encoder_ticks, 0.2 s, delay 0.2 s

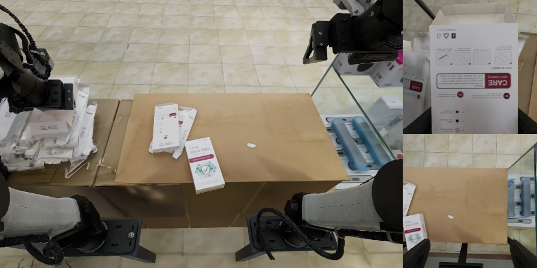R joints -13 77 99 -84 -7 -11, 274 -283 312, 48 1 -88, 0 -100 -1, 94. L joints 24 77 61 -45 1 16, 301 372 153, 44 18 -88, 17 -98 -12, 85. Camera -85 -5 555, 58 -3 -82, -2 -100 2
1903,2924,3176,1087,1969,1919,94,2321,2927,2740,1533,2054,2227,85

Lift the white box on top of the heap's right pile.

1903,2924,3176,1087,1969,1919,94,2321,2927,2740,1533,2054,2227,77
